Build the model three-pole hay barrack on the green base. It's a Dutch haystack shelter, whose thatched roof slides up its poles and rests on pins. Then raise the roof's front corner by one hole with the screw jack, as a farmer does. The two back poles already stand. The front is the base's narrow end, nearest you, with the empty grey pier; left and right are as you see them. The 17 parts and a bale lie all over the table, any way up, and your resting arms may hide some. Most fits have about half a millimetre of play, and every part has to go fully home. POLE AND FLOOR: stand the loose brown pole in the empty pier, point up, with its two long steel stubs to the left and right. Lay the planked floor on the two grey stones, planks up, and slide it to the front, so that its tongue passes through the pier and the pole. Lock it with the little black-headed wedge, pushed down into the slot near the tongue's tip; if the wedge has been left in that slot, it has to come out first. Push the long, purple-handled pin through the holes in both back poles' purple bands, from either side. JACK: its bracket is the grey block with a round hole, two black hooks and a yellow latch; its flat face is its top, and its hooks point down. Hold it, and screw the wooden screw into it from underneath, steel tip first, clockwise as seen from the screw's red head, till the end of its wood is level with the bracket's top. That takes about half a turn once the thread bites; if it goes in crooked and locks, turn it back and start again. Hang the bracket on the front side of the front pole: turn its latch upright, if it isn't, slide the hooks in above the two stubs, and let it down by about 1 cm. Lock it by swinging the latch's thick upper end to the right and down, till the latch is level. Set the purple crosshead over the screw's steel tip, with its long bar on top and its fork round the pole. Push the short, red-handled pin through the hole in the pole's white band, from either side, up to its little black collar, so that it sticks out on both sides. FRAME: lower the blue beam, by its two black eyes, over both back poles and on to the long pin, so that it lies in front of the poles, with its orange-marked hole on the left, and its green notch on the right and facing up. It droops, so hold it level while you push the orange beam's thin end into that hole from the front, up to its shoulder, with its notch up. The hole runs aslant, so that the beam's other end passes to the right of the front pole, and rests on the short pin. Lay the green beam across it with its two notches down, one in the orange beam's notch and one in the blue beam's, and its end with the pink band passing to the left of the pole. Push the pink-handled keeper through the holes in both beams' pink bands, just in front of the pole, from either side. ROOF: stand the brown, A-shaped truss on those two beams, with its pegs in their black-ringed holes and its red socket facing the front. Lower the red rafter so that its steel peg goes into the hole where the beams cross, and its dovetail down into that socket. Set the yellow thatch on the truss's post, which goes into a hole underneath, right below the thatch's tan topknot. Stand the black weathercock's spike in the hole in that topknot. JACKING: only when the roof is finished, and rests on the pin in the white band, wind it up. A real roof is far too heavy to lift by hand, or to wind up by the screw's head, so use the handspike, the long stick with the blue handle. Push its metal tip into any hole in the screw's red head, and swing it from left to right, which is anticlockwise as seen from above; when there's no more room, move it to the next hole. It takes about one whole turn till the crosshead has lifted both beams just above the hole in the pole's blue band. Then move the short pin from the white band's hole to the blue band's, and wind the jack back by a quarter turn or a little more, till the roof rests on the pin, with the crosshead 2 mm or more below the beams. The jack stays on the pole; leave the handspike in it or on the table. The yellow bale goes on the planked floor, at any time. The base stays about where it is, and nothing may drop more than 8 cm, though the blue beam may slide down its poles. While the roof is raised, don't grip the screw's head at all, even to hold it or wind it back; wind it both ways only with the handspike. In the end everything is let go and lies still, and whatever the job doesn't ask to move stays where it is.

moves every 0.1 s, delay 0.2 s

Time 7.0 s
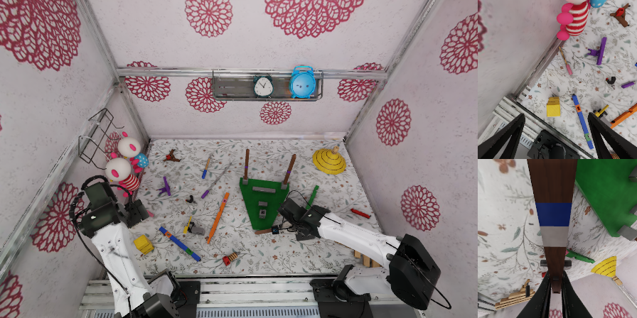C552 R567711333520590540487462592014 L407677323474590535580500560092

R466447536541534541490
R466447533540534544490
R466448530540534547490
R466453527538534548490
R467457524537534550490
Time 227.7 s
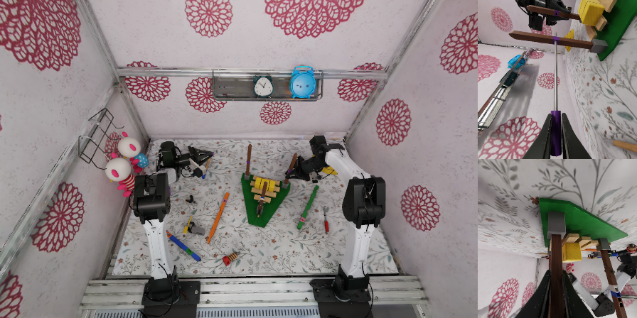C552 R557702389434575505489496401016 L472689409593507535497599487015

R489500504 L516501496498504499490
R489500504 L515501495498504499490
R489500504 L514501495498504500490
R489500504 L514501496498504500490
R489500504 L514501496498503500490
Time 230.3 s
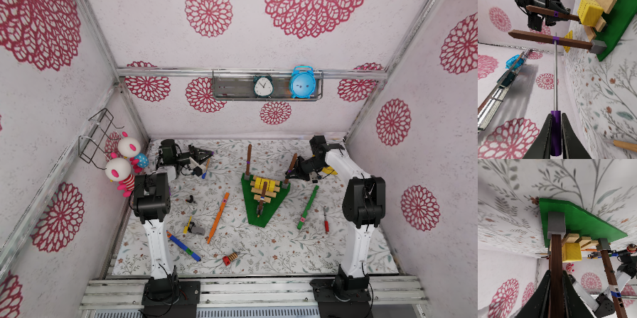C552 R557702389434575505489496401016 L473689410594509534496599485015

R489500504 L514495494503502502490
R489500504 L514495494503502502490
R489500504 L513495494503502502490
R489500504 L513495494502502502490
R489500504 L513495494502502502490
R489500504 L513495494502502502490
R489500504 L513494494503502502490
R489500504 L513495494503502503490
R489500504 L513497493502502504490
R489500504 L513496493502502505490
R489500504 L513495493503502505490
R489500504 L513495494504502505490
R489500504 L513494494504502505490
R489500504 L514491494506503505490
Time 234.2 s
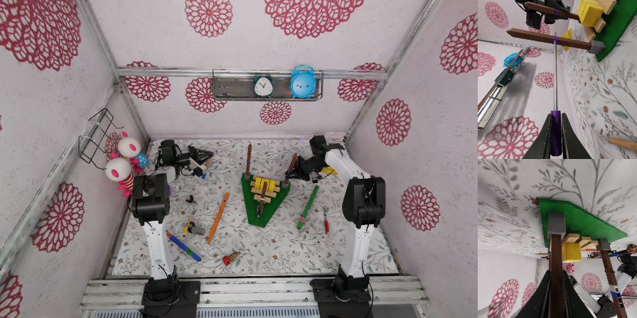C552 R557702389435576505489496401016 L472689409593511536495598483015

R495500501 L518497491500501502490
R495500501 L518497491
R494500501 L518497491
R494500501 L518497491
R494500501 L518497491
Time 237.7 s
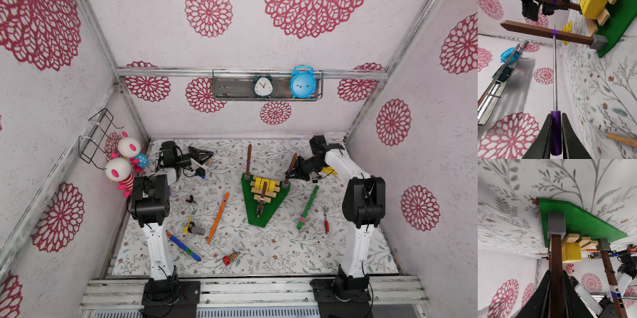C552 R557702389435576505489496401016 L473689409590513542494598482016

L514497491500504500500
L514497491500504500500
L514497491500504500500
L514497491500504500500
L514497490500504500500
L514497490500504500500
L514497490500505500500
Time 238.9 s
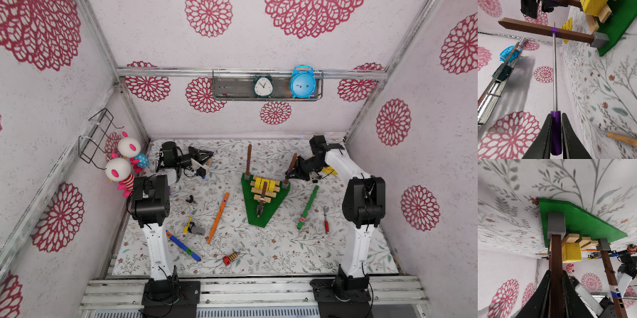C552 R557702389435576505489496401016 L473689409589513544494598483016

L513497490500505500500
L513497490500505500500
L513496488499506499500
L512496486499507499500
L511495486499506499500
L509494486500506499500
L509493486500506499500
L510494486500506499500
L510494487500506499500
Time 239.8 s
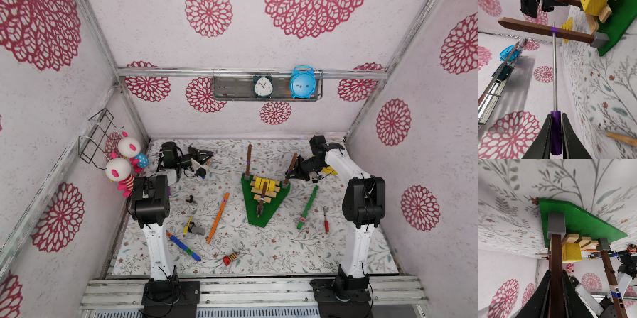C552 R557702389435576505489496401016 L473689409588514545494598483016

L510494487500506499500
L510494487500506499500
L510494487500506499500
L510494488500507499500
L510494489500507499500
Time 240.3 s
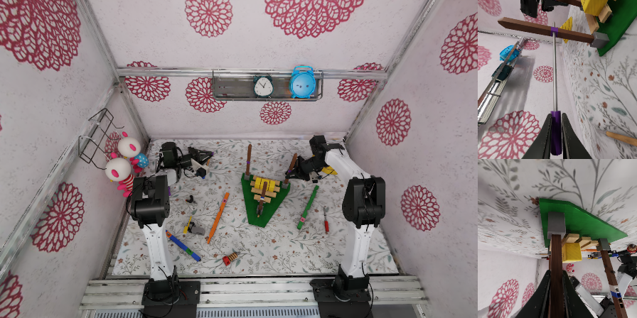C552 R557702389435576505489496401016 L473689409588514545494598482016

L509494489501507499500
L509494490501507499500
L509494490501507499500
L510494490501507498500
L510494490501507498500
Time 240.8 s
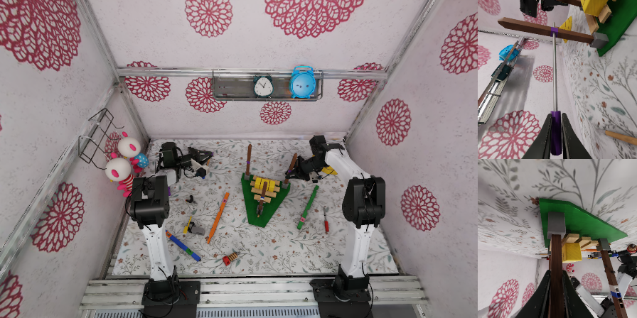C552 R557702389435576505489496401016 L473689408588514546493598482016

L510494490501507498500
L509495490500507498500
L509495490500507498500
L510495490500507498500
L510494489501507498500
L510494489500507498500
L510494488500507498500
L510493488500507498500
L510493488501507498500
L510493488501507498500
L510493488501507498500
L510493489501508498500
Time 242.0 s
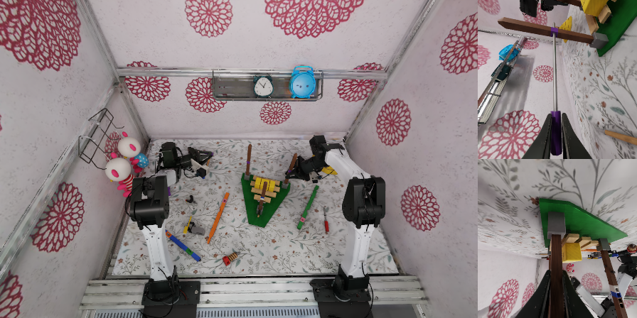C552 R557702389435576505489496401016 L472689408588515546493598482016

L510493489501508498500
L510493489501508498500
L510493489501508498500
L510493489501508498500
L510493489501508498500
L510493489501508498500
L510493489501508498500
L510493489501508498500
L510493489501508498500
L510492489501508498500
L510492489501508498500
L510491489501508498500
L511490489502508498500
L510490489502508498500
L510490489502508498500
L511490489501508498500
L511490489501508498500
L510490489501508498500
L510490489502508498500
L510490489502508498500
L511490489502508498500
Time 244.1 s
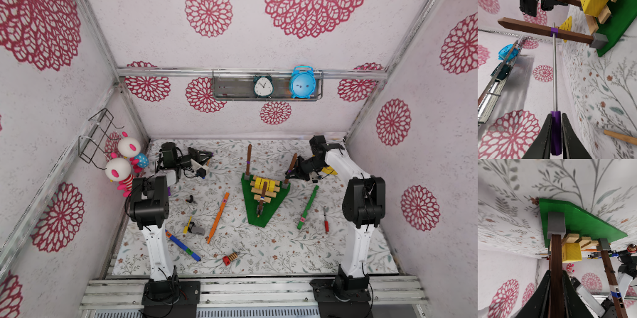C552 R557702389435576505489496401016 L472689408587515546493598481016

L510490489502508498500
L510490489502508498500
L510490489502508498500
L511490489501508498500
L511491489501508498500
L508492491501507499500
L505494494501505499500
L502494495501505499500
L500494497501504499500
L498495498501503500500
L495495500
L493496501501502500500
L490496503501501500500
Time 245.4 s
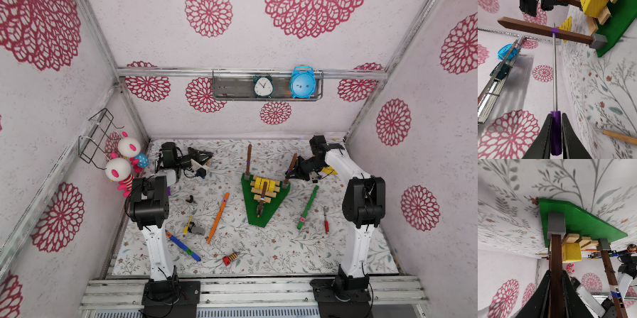C552 R557702389435576505489496401016 L472689408587516546493598480016

L489496503
L486496504502500499500
L487496504
L487496504
L487496504
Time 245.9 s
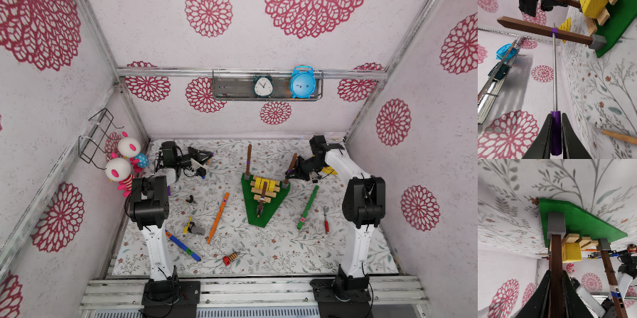C552 R557702389435576505489496401016 L472689408588517545492597479016

L487496504
L487496504
L487497504
L488498505
L491499504
L491499504
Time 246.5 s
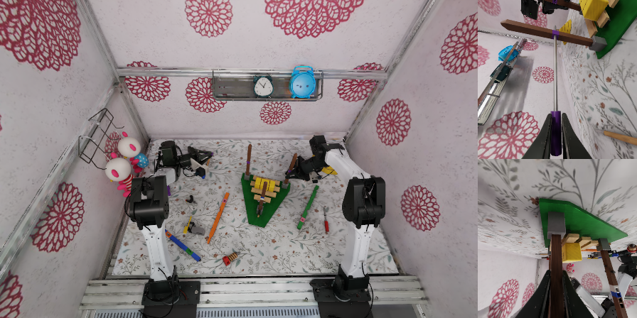C552 R557702389435576505489496401016 L472688408589516543493598479016

L492499504502497501500
L493499505502497501500
L493499505502497501500
L494499505502497501500
L494499505501496501500
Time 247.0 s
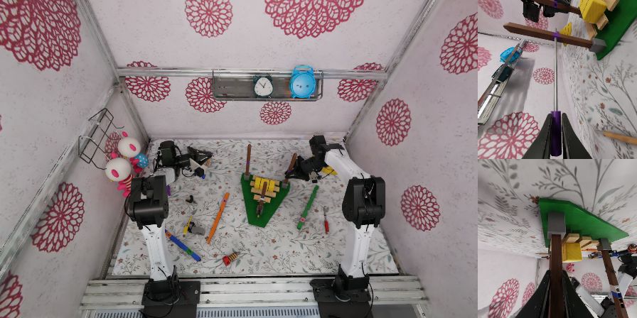C552 R556702389434575505489497401016 L472688407590515542494598480016

L494499505501496501500
L494500505501496501500
L495500504500497501500
L495500504500497501500
L495500504500497501500
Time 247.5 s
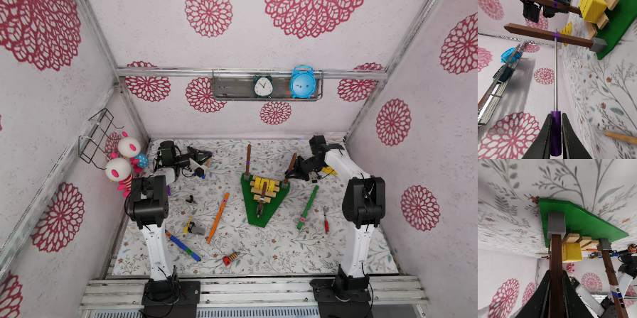C552 R556702389434575505489497401016 L472688408590514542494598481016

L495500504
L495500504
L496500503
R502500499 L497500503
R502500499 L497500503
R502500499 L497500503
R502500499 L497500503
R502500499 L497500503
R502500499 L497500503
R502500499 L497500503
R502500499 L497499503
R502500499 L497499503
L497499503
L499499502
L500498502502497501500
L502498500501497501500
L504499498501497501500
L505499495501497501500
L507499494
L509499491500499500500
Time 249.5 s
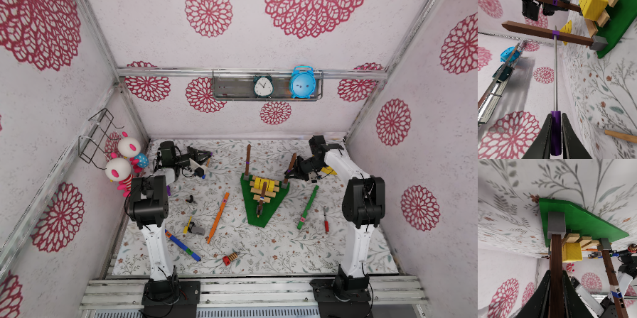C552 R556702389434575505489497401016 L471688408589514543493598481016

L512501488
L512500489
L512500489
L512500490498503500500
L512500490498503500500
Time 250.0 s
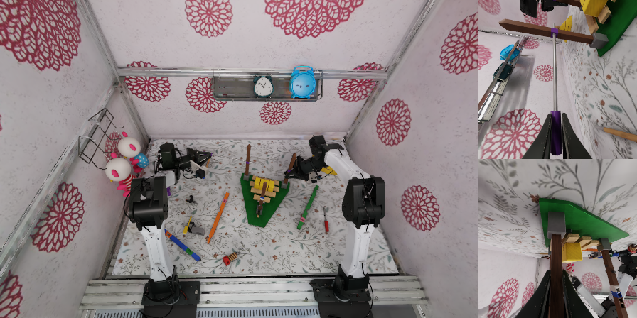C552 R556702389434575505489497401016 L471689407587514547493598482016

L512500490498504500500
L512500490498504500500
L512501490498504500500
L511500491499504499500
L511501491499505499500
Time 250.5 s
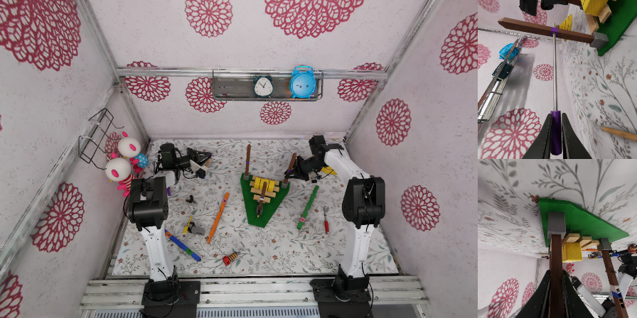C552 R556702389434575505489497401016 L471689407586515548493598482016

L511500492499506499500
L509500493500505499500
L507501494499504499500
L507501494500504499500
L507501494500504499500
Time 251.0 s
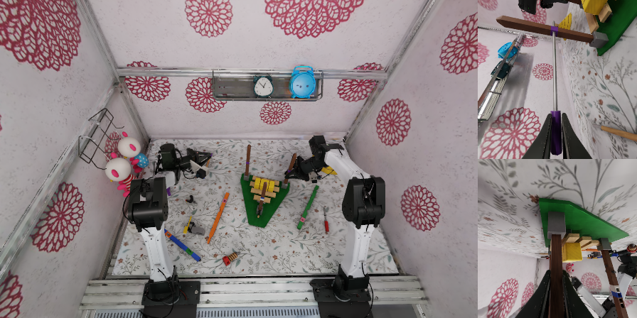C552 R556702389434575505489497401016 L471689407586516549493598481016

L507500495500504499500
L506500495500504499500
L506500495500504499500
L506500496500503499500
L505500496500503499500
L505500496500503499500
L505500497
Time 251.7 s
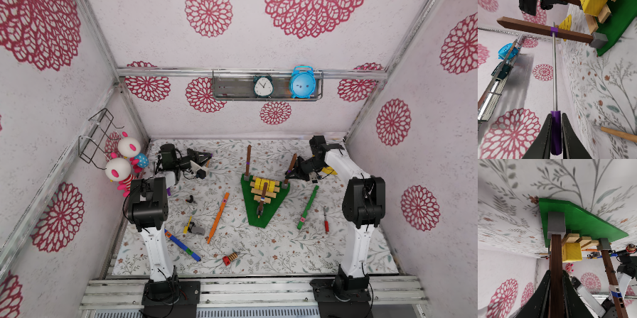C552 R556702388434575504490496401016 L472689406586516548493598481016

L505500497
L504500497
L504500497
L504500497
L504500497
L504500497
L504501498
L504501498
L503501498
L504501498
L504501498
L504501498
R496500503 L504501498
R494500505501502500490 L504501498
R491500505 L504501498
R489500506 L503501498
R486500505501501499490 L503501498
R484500504 L503501498
R484500504 L503501498
R484500504 L504501498
R484500504 L504501498
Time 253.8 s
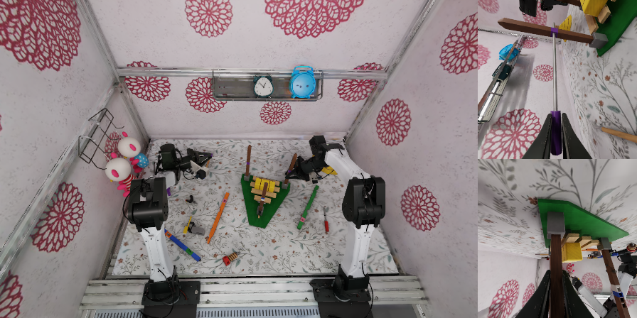C552 R556702388435576504488495401016 L472688406587515548493598482016

R485500504 L504501498
R484500504 L503501498
R484500504 L503501498
R484500504502498500490 L504501498
R485500504503498500490 L504501498
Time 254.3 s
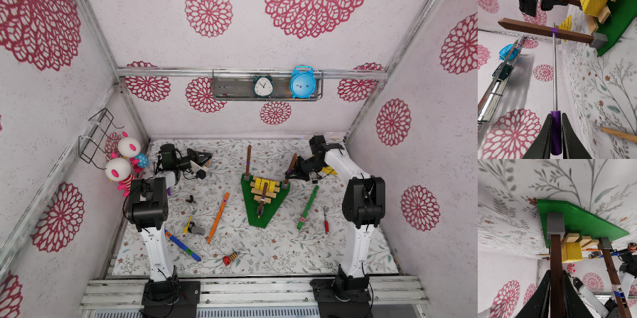C552 R556702388435576504487494401016 L472688406587515548493598482016

R485500504503498501490 L503501498
R485500504503497501490 L503501498
R485500504503497502490 L503501498
R485500504503497502490 L504501498
R485500504503497502490 L503501498
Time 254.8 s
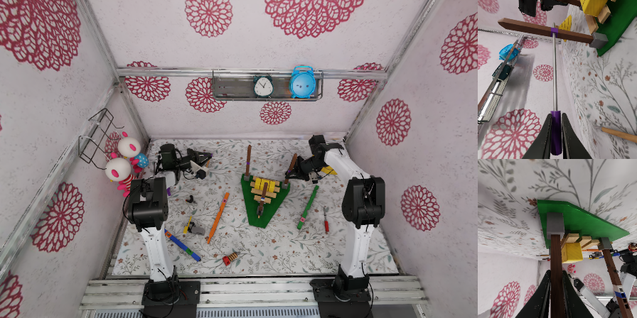C552 R556702388436577504487494401016 L472688406587515548493598482016

R485500504503497502490 L504501498
R485500504503497502490 L505500497
R485500504503497502490 L506499497500501499500
R485500504503497502490 L507499495
R485500504503497502490 L509499494
R485500504503497502490 L511499492
R485500504503497502490 L513499490498502500500
R485500504503497502490 L513499490497503500500
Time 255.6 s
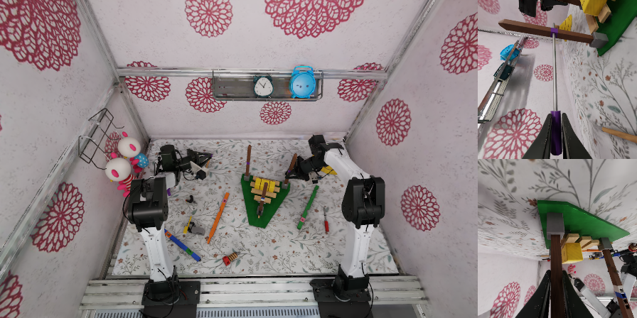C552 R556702388437577504486494401016 L472689406586514548493598483016

R485500504503497503490 L513499491497503500500
R485500504504497503490 L514499492497503500500
R485500504503497503490 L513499492497503500500
R485500504503497503490 L514499492497503500500
R485500504504497503490 L514499492497503500500
R485500504503497503490 L514499492497503500500
R485500504503497503490 L514499492497503500500
R485500504504497503490 L514499492497503500500
R485500504504497503490 L514499492497504500500
R485500504503497503490 L514499493497504500500
R485500504504497503490 L514499493497504500500
R485500504504497503490 L514498493497504500500
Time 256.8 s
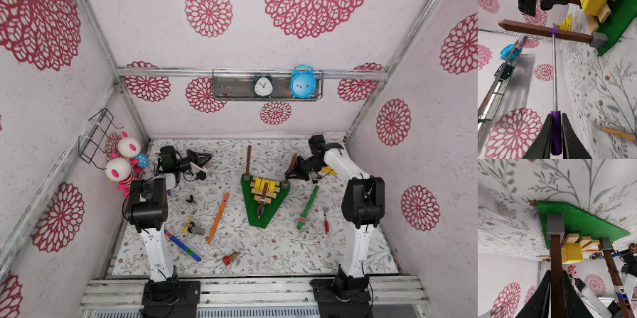C552 R556702388437578504486494401016 L472689405586514549493598483016

R485500504504497503490 L521495495498502500505
R485500504503497503490 L529493497499500499500
R485500504504497503490 L539494495
R485500504504497503490 L547495491
R485500504504497503490 L557496484498505500500
R485500504503497503490 L567498476497511499500
R485500504504497503490 L565498475497513499500
